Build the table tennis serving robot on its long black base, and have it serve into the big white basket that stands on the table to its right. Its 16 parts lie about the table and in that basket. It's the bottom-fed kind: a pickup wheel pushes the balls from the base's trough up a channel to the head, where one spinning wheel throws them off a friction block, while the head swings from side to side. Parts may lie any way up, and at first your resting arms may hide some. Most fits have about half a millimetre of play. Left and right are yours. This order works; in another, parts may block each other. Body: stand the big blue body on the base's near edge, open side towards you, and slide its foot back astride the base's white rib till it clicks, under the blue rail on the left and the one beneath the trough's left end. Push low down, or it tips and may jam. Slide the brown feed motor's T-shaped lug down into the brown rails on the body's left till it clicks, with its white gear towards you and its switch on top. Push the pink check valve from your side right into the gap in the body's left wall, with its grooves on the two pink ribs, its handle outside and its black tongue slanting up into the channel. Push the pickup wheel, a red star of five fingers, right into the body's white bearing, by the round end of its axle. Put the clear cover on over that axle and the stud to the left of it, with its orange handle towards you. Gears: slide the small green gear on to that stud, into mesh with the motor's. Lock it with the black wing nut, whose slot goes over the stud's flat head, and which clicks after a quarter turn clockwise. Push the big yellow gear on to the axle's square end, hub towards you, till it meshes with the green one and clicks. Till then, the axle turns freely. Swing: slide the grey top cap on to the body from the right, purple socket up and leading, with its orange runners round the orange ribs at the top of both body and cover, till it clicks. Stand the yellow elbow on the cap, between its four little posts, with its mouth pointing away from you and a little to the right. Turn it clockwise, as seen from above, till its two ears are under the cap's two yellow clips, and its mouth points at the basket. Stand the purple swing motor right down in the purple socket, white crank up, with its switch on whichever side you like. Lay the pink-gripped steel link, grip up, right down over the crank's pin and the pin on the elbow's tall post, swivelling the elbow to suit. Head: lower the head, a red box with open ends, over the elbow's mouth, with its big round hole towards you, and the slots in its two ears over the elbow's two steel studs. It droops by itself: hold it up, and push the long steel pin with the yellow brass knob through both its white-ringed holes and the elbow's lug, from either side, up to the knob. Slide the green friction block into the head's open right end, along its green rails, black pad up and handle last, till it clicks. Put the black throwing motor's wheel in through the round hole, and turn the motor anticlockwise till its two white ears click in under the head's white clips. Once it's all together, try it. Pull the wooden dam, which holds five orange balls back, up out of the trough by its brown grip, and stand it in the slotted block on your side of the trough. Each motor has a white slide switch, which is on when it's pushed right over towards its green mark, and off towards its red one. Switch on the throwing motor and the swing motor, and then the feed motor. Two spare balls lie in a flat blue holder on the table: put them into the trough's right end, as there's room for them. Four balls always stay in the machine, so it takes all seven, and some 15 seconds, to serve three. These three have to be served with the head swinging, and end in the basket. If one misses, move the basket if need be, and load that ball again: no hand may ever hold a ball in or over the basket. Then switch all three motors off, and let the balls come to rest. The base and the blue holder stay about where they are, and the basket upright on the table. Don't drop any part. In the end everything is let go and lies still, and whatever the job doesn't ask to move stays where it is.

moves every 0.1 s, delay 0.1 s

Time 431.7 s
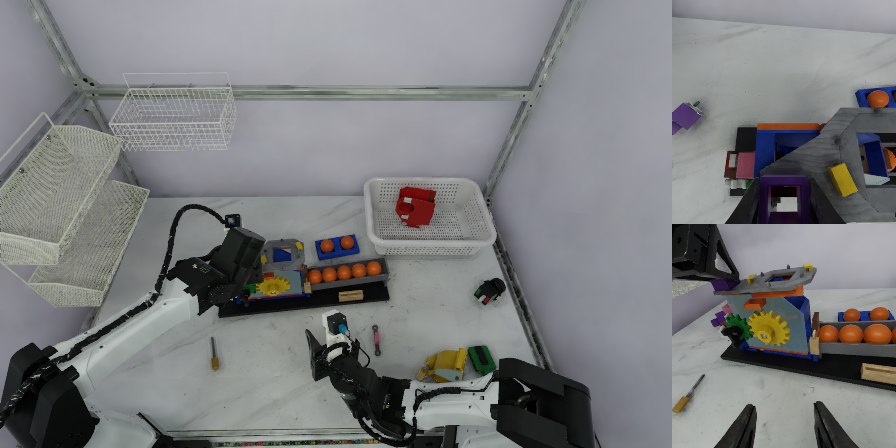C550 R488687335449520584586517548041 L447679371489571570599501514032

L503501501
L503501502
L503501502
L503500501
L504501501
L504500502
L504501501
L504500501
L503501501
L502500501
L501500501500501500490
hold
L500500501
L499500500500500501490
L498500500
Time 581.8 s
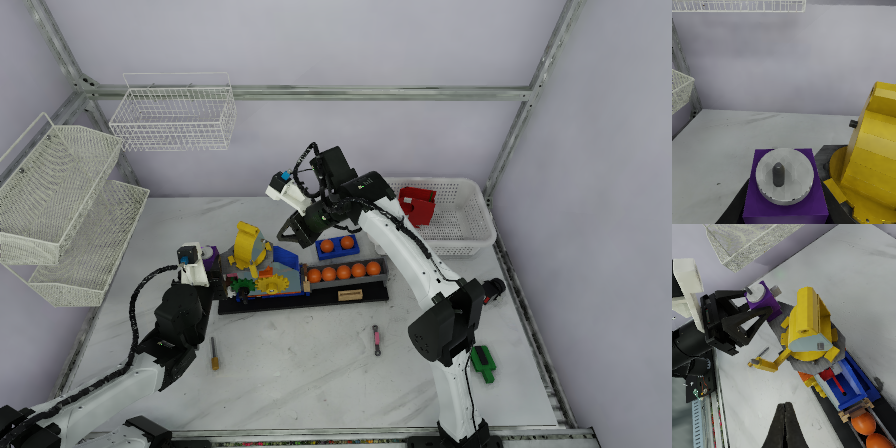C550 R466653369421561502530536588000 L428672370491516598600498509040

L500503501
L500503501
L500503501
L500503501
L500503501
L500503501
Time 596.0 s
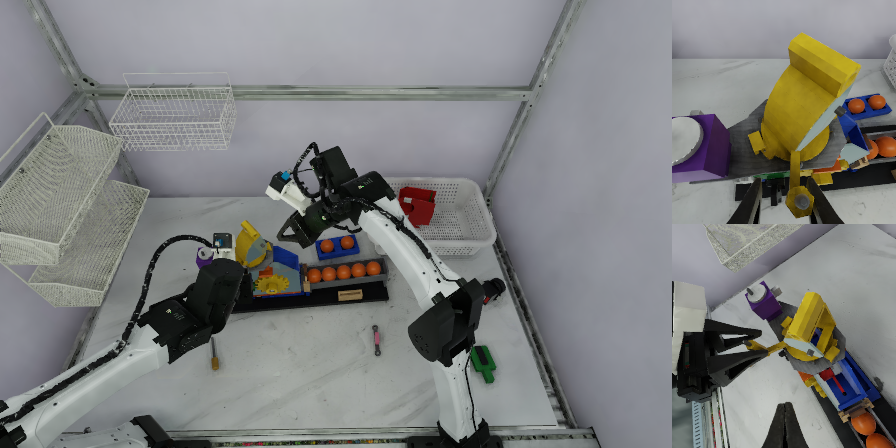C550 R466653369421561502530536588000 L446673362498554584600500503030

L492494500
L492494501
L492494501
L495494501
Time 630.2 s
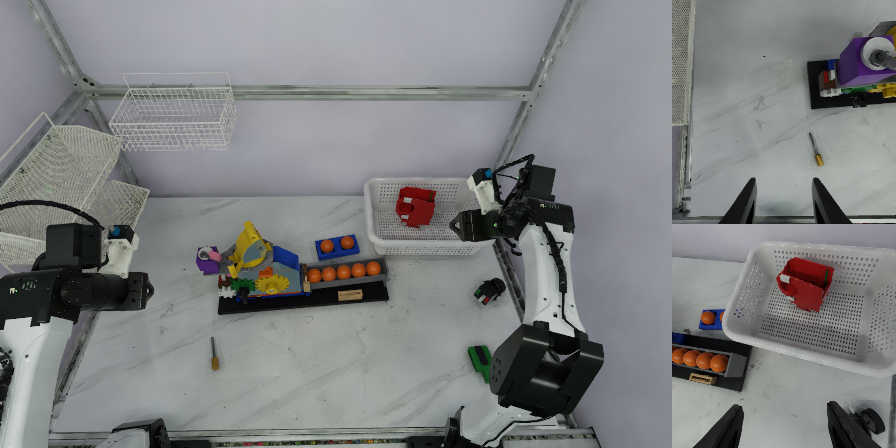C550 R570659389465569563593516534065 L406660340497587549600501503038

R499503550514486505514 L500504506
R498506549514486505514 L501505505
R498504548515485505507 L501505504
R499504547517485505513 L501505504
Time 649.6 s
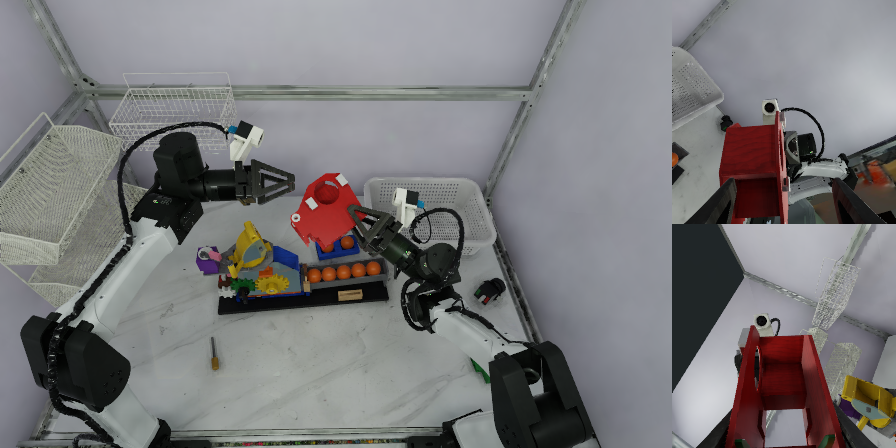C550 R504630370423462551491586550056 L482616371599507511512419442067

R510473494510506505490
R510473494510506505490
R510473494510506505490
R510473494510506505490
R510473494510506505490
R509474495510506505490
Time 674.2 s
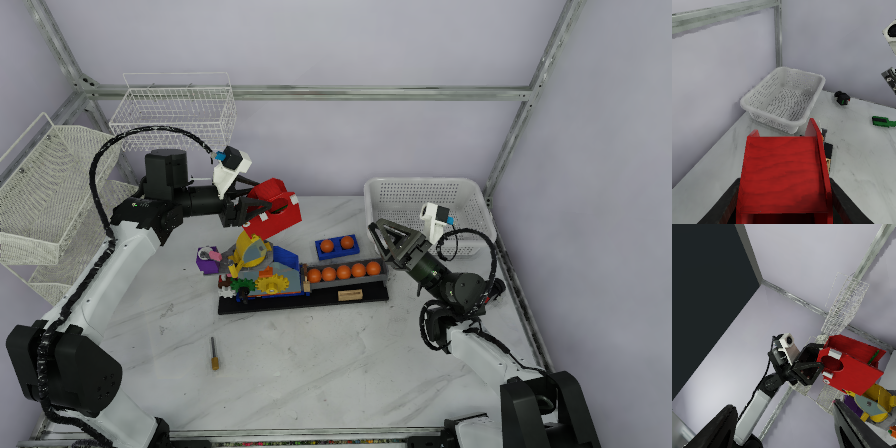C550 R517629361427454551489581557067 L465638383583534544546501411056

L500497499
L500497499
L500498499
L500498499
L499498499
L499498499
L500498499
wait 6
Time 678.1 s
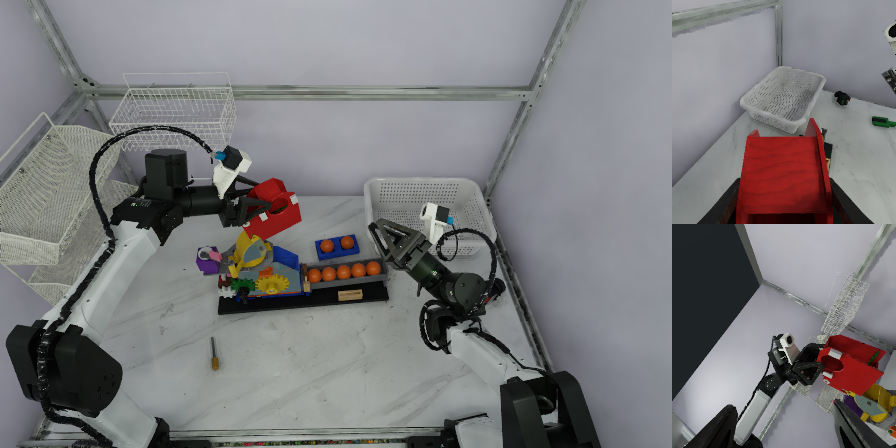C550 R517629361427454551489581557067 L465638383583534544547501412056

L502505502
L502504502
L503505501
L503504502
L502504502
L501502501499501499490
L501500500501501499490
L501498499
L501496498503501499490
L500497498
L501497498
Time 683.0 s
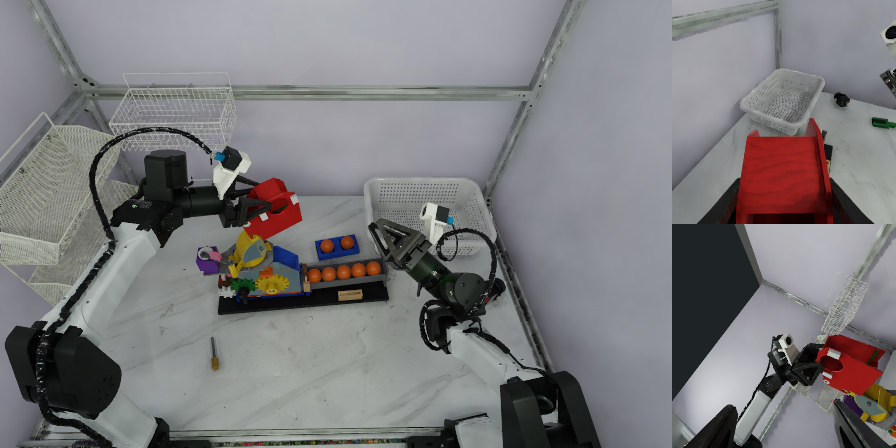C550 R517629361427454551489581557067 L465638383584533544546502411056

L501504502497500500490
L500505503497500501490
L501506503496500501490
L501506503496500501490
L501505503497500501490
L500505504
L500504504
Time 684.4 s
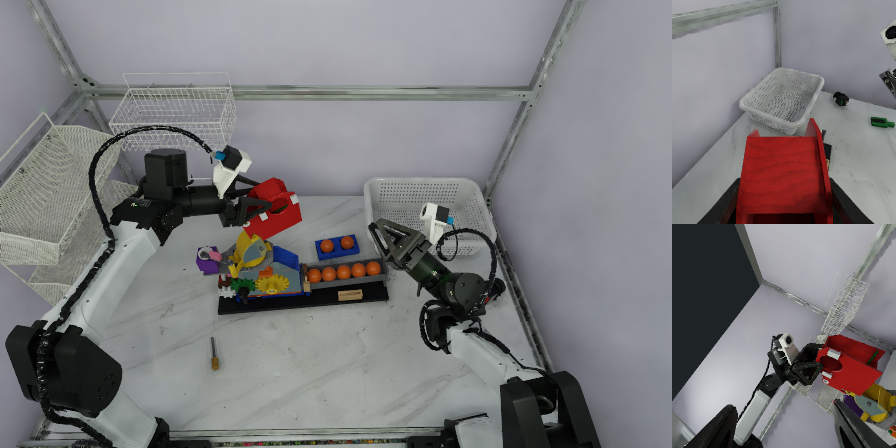C550 R517629361427454551489581557067 L465638383583534544546501411056

L500505502
L500504502
L500504502
L500504502
L500504502
L500504502
L500504502
L500503502
L500503502
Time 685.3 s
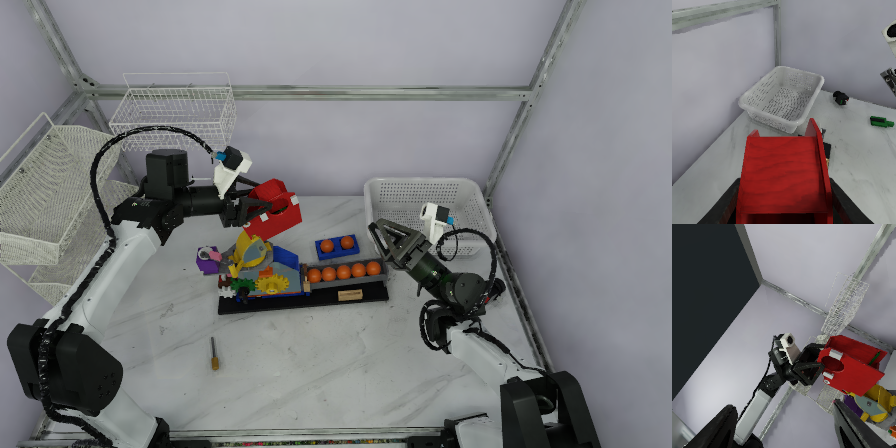C550 R517629361427454551489581557067 L465639383583534543546500411056

L500502501
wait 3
L500503501
L501506501
L501509501
L501512501501500499490
L501515502
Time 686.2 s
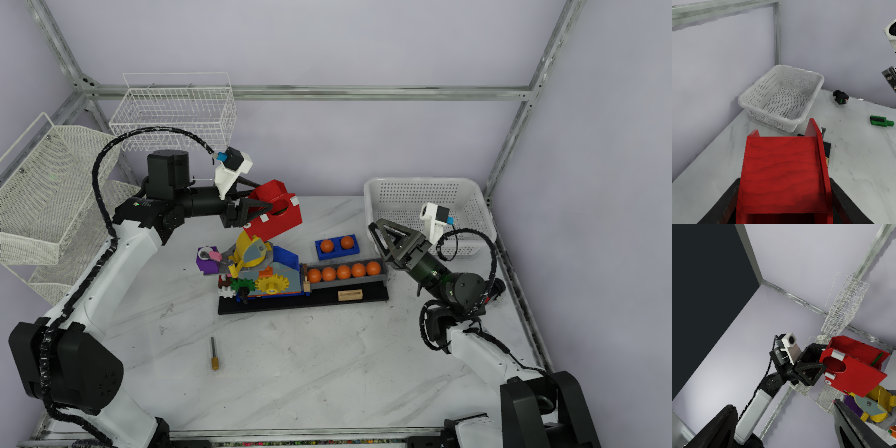C550 R517629361427454551489581557067 L465641383583535543546499411056

L501513502
L501505501
L501504500
L501505500503499499490
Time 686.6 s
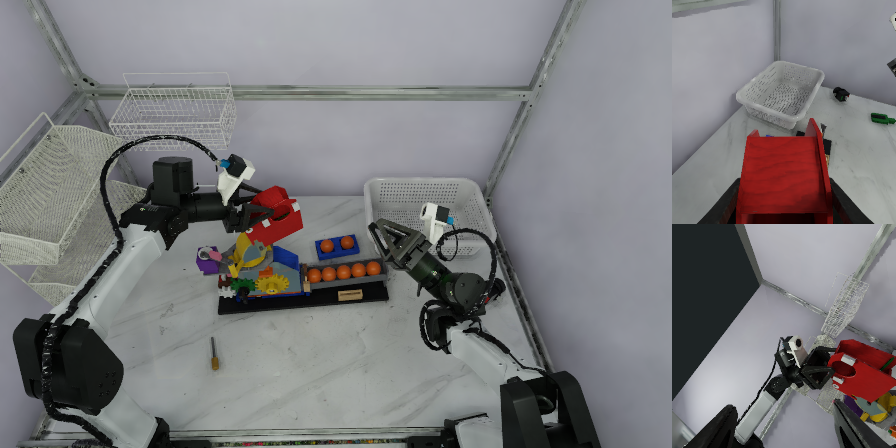C550 R517629361427454551489581557067 L465644384584535542546498411056

L501505500
hold
L499497500503499500490
L499496499503499500490
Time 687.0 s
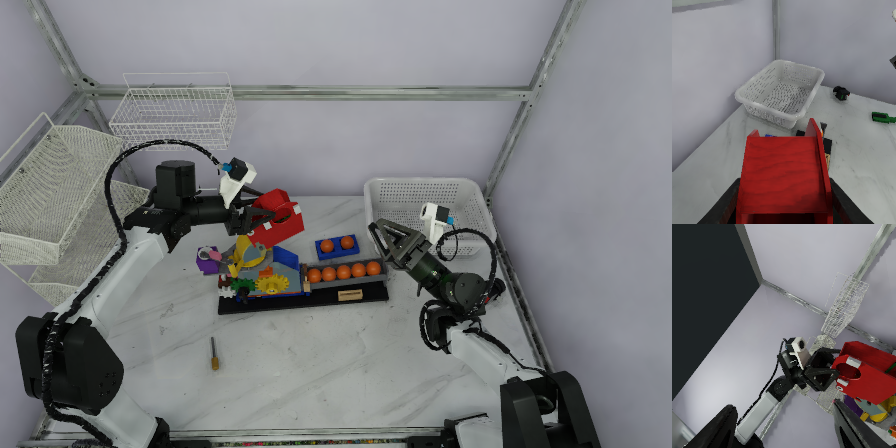C550 R517629361427454551489581557067 L466647384584535542545498411056

L499496499
L499496499
L499496499
L499496499
L499496499
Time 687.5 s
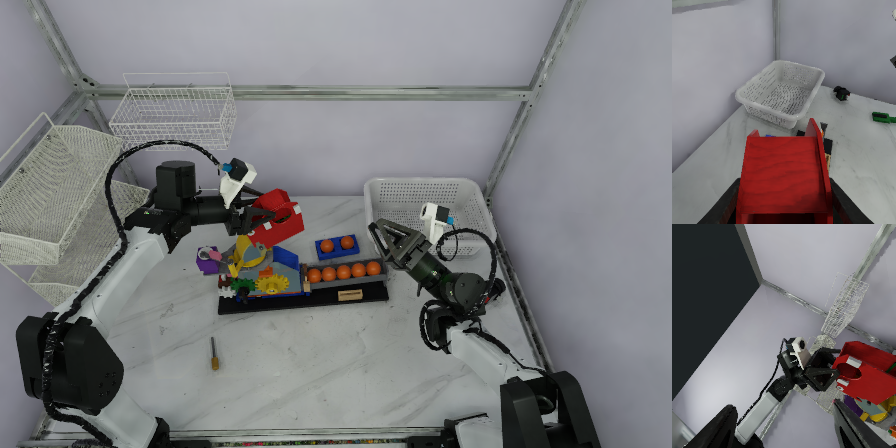C550 R517629361427454551489581557067 L466647384584534542545499411056

L499495499
L499496499
L500496500
L500497500
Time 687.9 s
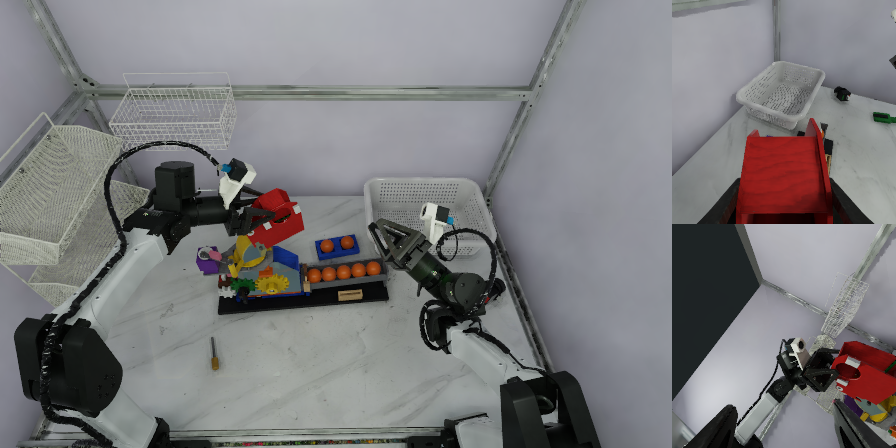C550 R517629361427454551489581557067 L465646384584534543546500411056

L500498501
L500498500
L500498501
L499498501
L500498500
L500498500
L500498500
L500498500
L500498500
L500499501
L500501501
L500503501499500500490
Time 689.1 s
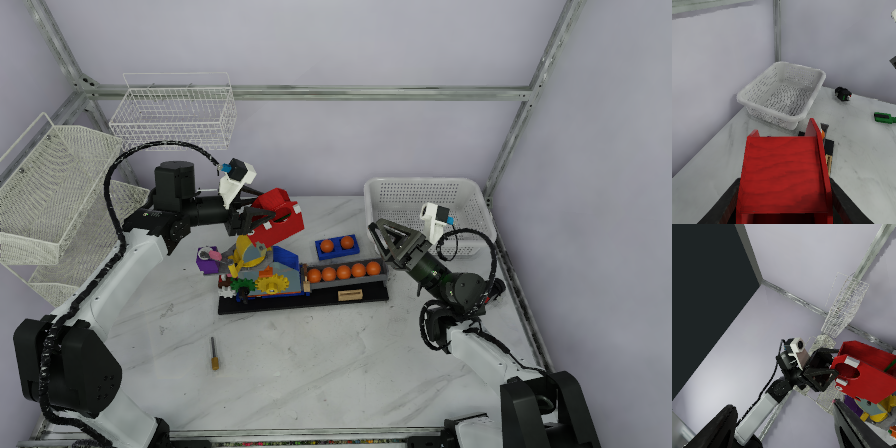C550 R517629361427454551489581557067 L466646384584534543546500411056

L500504502
L500505502
L501506503
L501506503
L500505503
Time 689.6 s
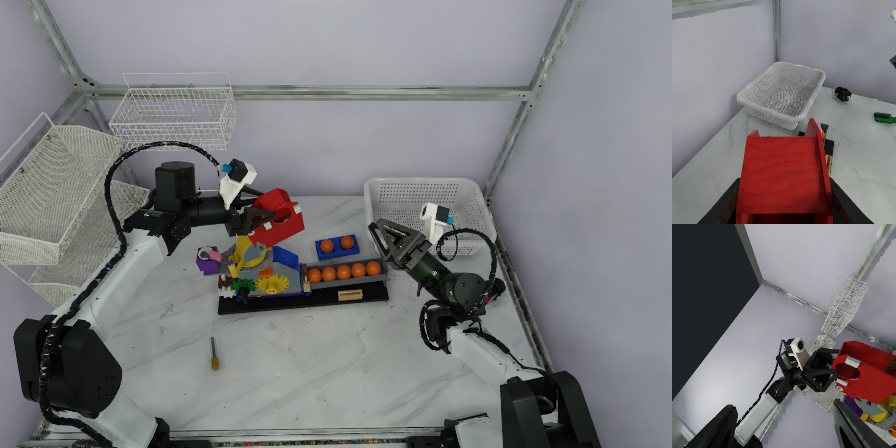C550 R517629361427454551489581557067 L466646384584534543546501411056

L500505502
L500505502
L500505502
L500505503
L500505502
L500505502
L500505502
L500505502
L500504502
L500504502
L500504502
L500504502
L500506502
L499507501500500500490
L499507501
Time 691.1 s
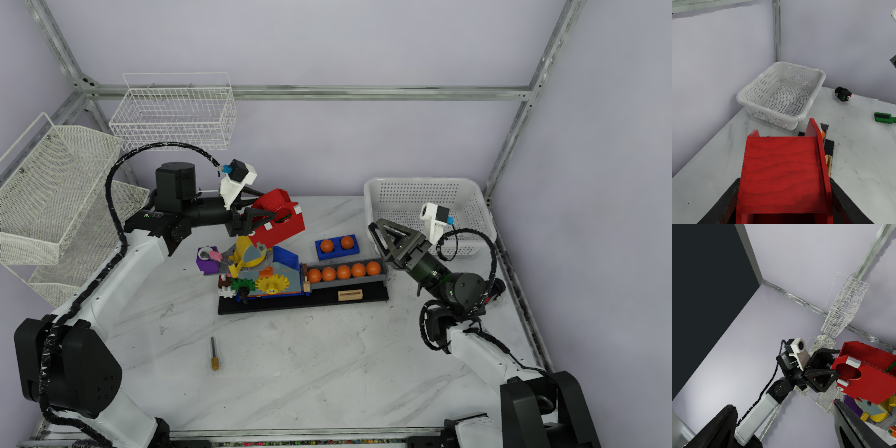C550 R517629361427454551489581557067 L466647384584534543546500411056

L499505501
hold
hold
hold
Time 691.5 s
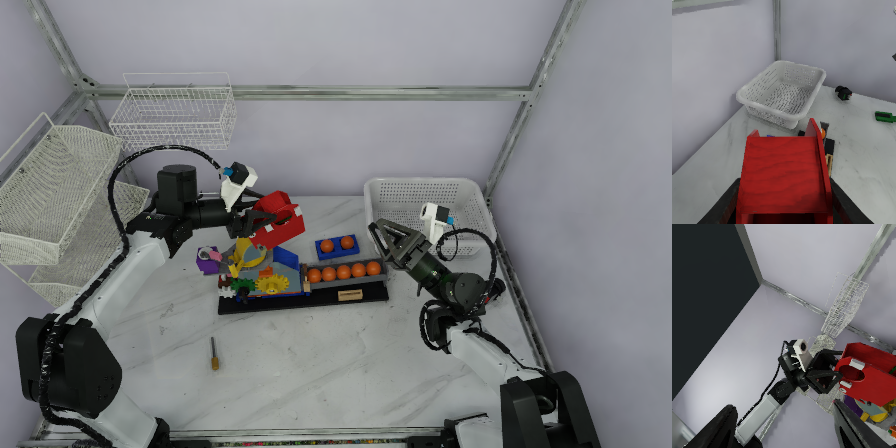C550 R517629361427454551489581557067 L466648384584534543546500411056

hold
L501502501
L501503501499500500490
L501504502
L501505502
L501506503498499500490
L501507504497499500490
L500506504
L500506504
L500506504
L500506504
L500506504
L500506503
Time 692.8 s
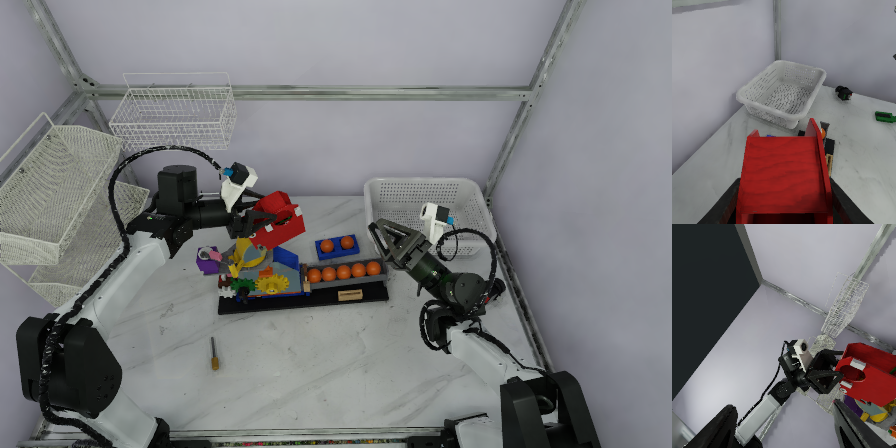C550 R517629361427454551489581557067 L466649384584534543546500411056

L500504503
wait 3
L500503501
L500505501
L500507502500499499490
L501509502
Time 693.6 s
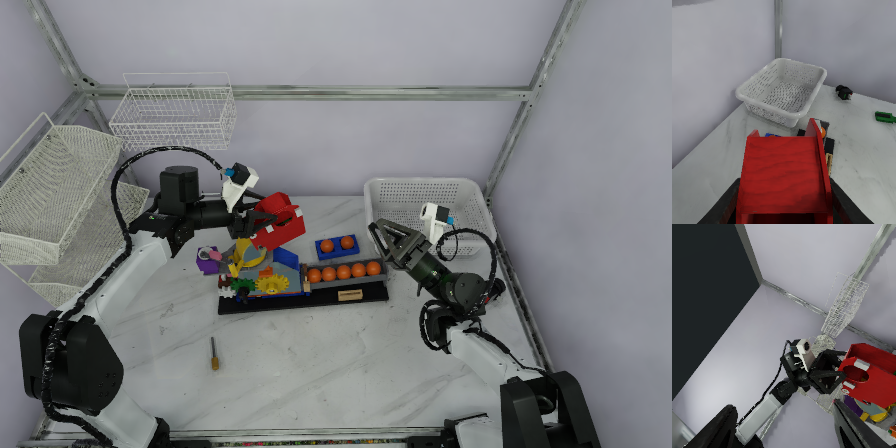C550 R517629361427454551489581557067 L466650385583534543547498412056

L500508501
L500505501
L500503501
L500502500
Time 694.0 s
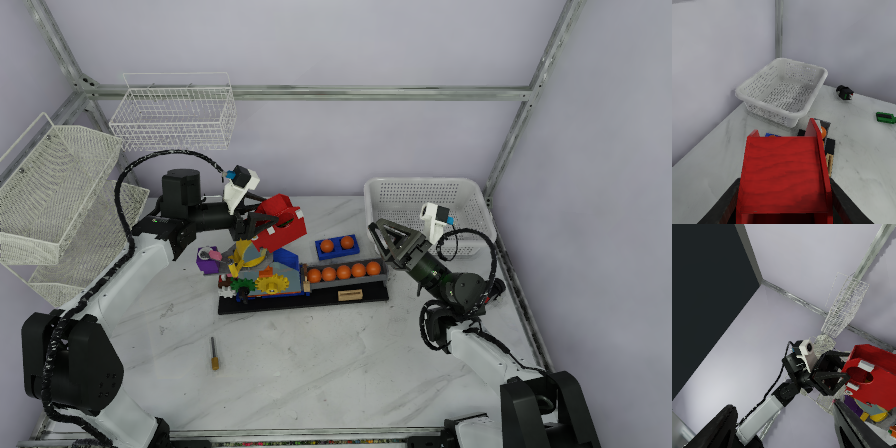C550 R517629361427454551489581557067 L466652385584534543547498412056

L500503500
L499503500
L499502500
L499502500
L500503500
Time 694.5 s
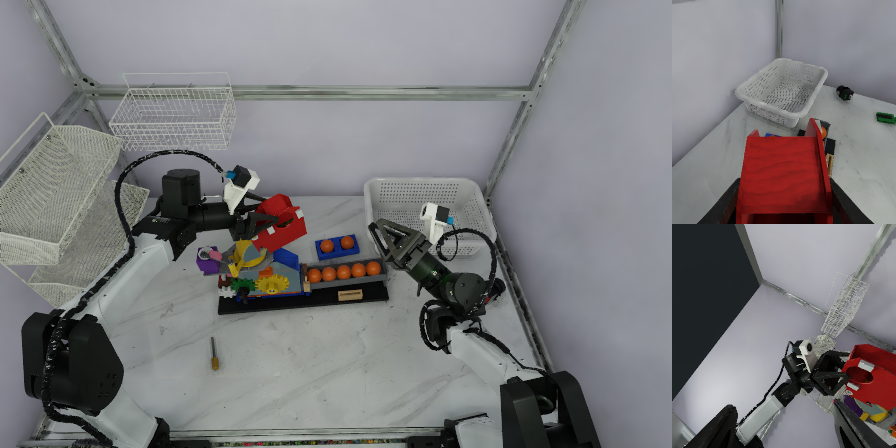C550 R517629361427454551489581557067 L466651385584534544547498412056

L500503500
L500502500
L500502500
L500502500
R492507510492500500500 L500502500
R484515520485500500500 L499503500
R474519527480501498495 L499502500
R467520530479501497495 L499502500
R466519530481502495500 L500502499
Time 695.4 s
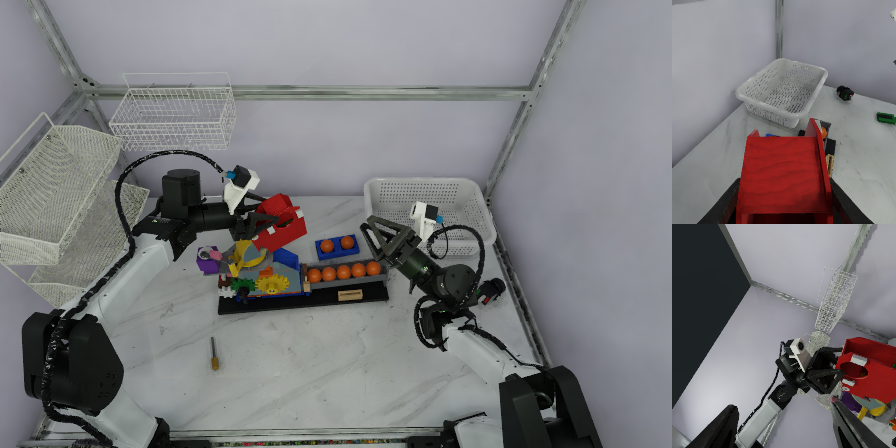C550 R511633365426461555489587547064 L466652385584533544547498412056

R466522527482503493500 L500502499
R464526524482504491500 L500502500
R464526519483504490500 L500502500
R464527515484504489494 L499502500
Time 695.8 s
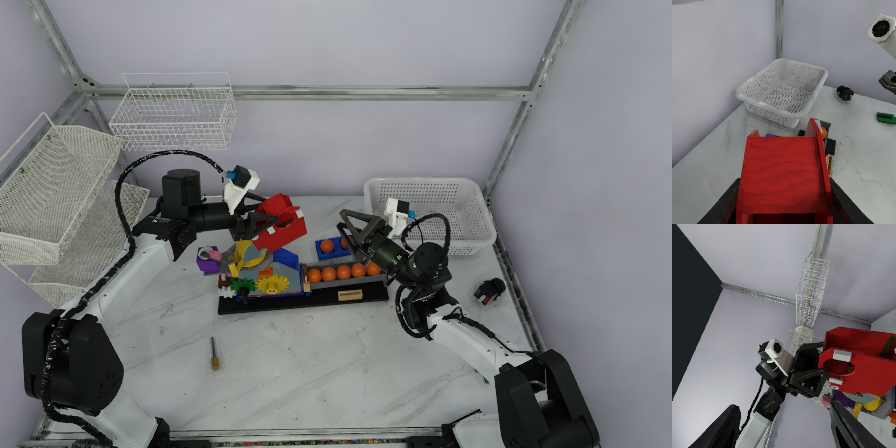C550 R499638371424475560494595531063 L466652385584533544547498412056

R464528511485504487494 L499502500
R466528508486503487500 L500502500
R466529504487502485500 L500502499
R467530501488502483500 L500502500
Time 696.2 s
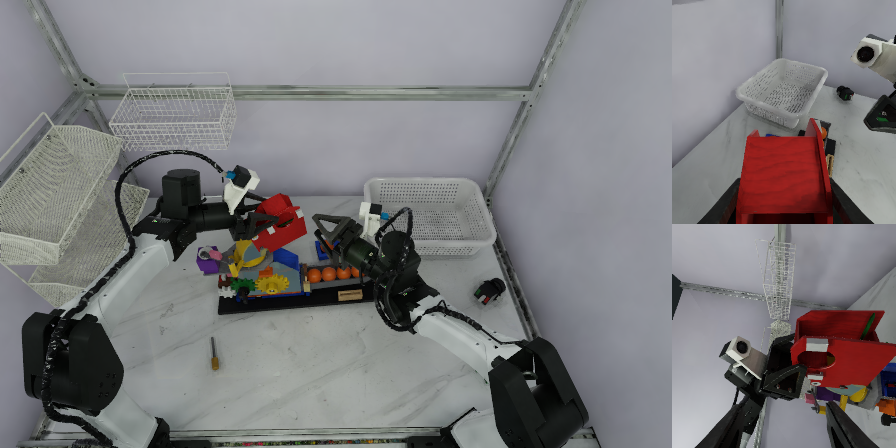C550 R486647373422495563506599515057 L466652385584533544547498412056

R470528498490502484500 L499502500
R470528493491501483494 L499502500
R470530491491501481494 L499502500
R474526491493501483500 L500502499
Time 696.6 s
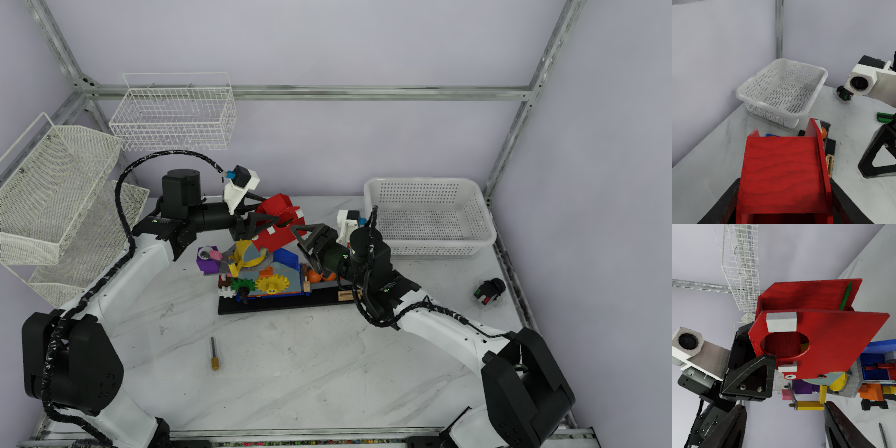C550 R475655370423514562521598504052 L466652385584533544547498412056

R474527490494500482500 L500502499
R475530489494500481500 L500502499
R476527490495499482500 L500502500
R474528487496499481493 L500502500
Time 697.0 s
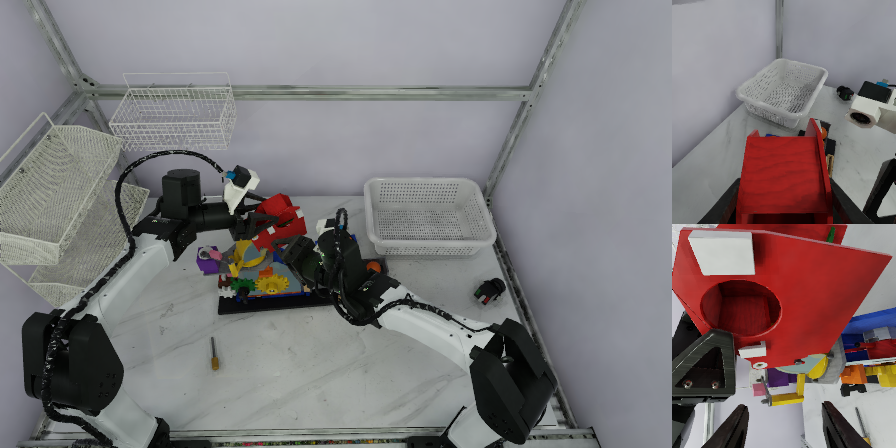C550 R467662367425529559535594499051 L466652385584533544547498412056

R474529487497498480493 L499502500
R476526488498498482500 L499502500
R476528486499497481500 L500502499
R478530484499497480500 L500502499
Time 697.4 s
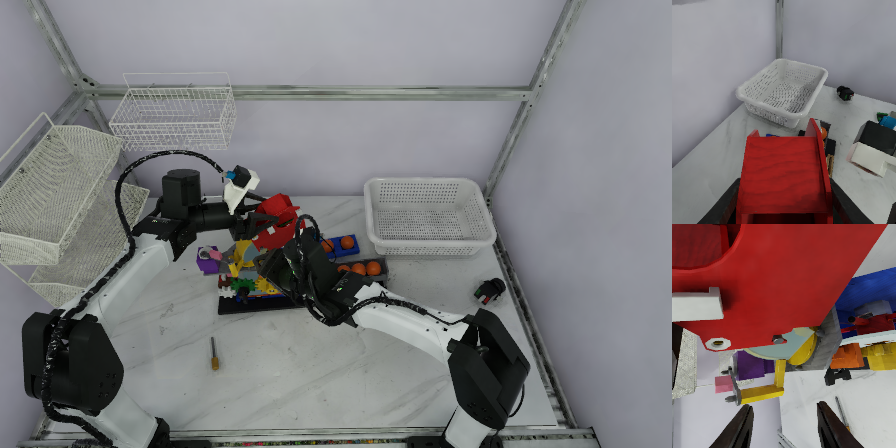C550 R457670362429544556551586497045 L466652385584533544547498412056

R479526484500497481500 L500502499
R479528481500497480494 L499502500
R481529479501497479494 L499502499
R485526482501497481500 L499502500
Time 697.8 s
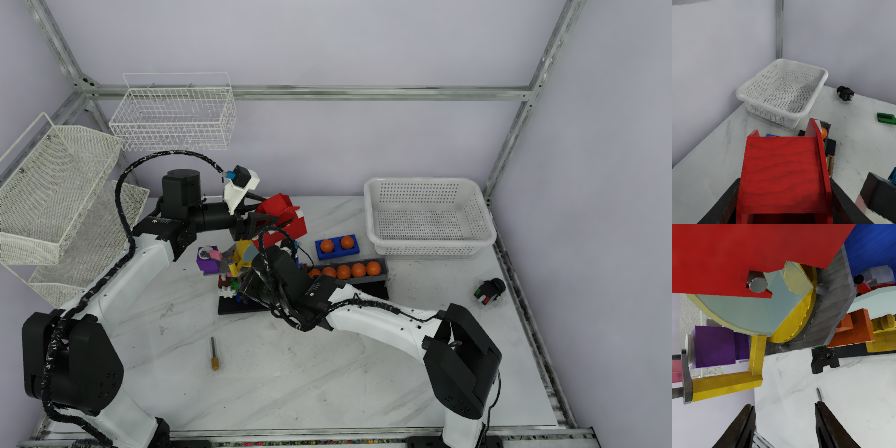C550 R448679355437557552567574499039 L466652385584533544547498412056

R486528479501496480500 L500502499
R488529478502495479500 L500502499
R490524481502496482500 L500502499
R491526476503495480500 L499502500
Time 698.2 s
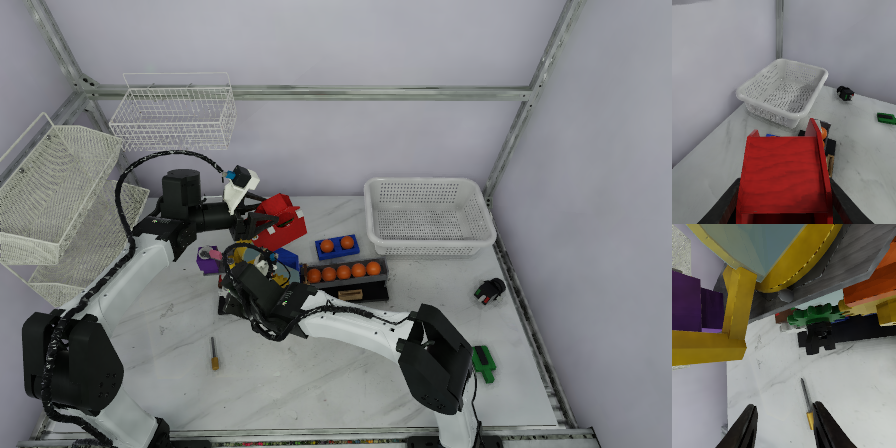C550 R442686349444566550577564503039 L466652385584533544547498412056

R492528474504495478500 L499502500
R494522479504495481500 L499502500
R495525475504494480500 L500502499
R498527474505494477500 L500502499
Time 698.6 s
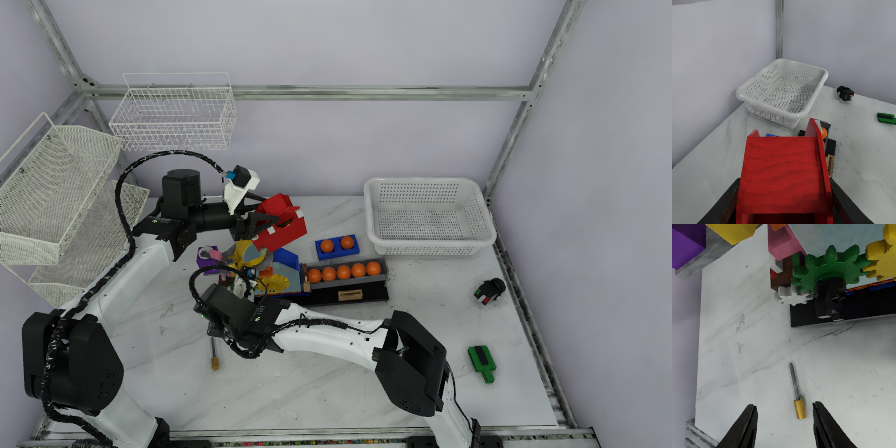C550 R437693340453574548587549511039 L466652385584533544547498412056

R500520481505496481500 L500502499
R500523475506494480500 L499502500
R504525472507493477500 L499502499
R502525471508492476500 L499502500
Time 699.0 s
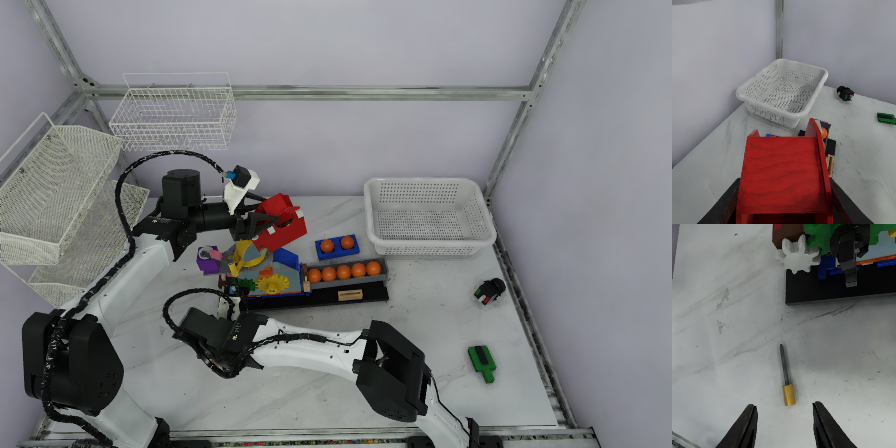C550 R434698333460578549592536518039 L466652385584533544547498412056

R502526470508491476500 L500502499
R508523476507493478500 L500502499
R508520487507495482500 L500502499
R506517495506497485500 L499502500
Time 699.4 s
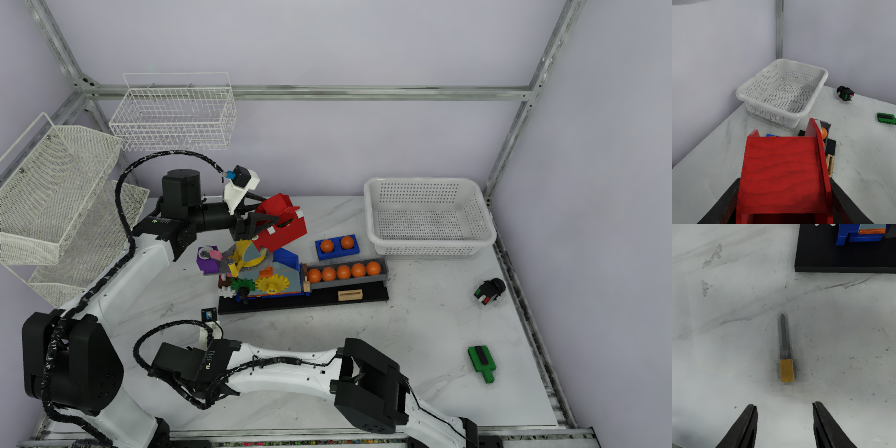C550 R431705322470581550594517529039 L466652385584533544547498412056

R503515499505497487500 L499502500
R503515499505498489500 L499502500
R506511498504498490500 L500502499
R508508497503499492500 L500502499
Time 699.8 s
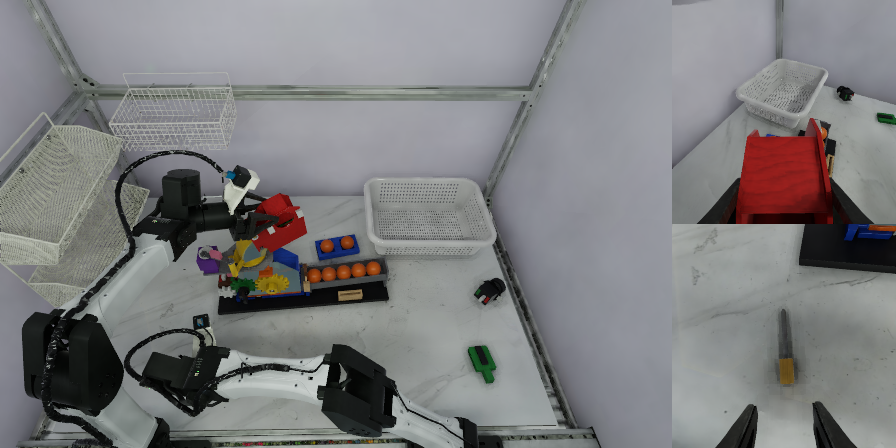C550 R429709322474581552594510532039 L466652385584533544547498412056

R507504498502499494500 L500502499
R507503499502500494500 L500502499
R507503499502500495500 L499502499
R507503500502500495500 L499502499
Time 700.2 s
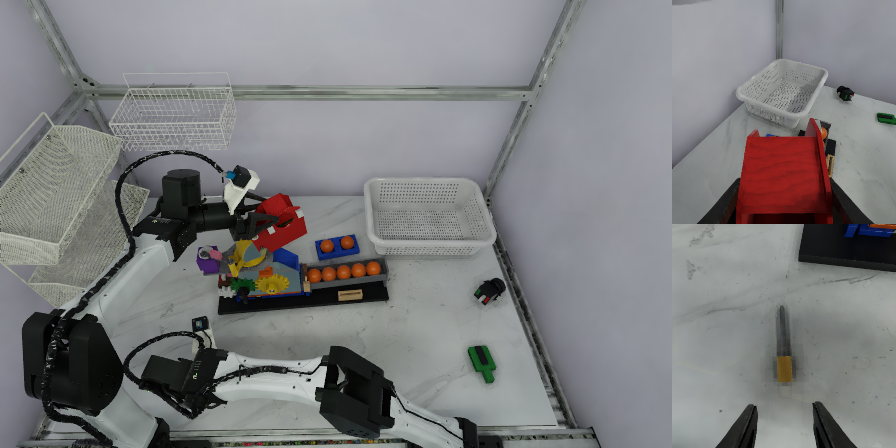C550 R429709322475581552594509532039 L466652385584533544547498412056

R507505499502500495500 L499502499
R507505499502500495500 L500502499
R507505499502500495500 L500502499
R507505499502500495500 L500502499
R507505499502500495500 L500502499
R507505499502500495500 L499502499
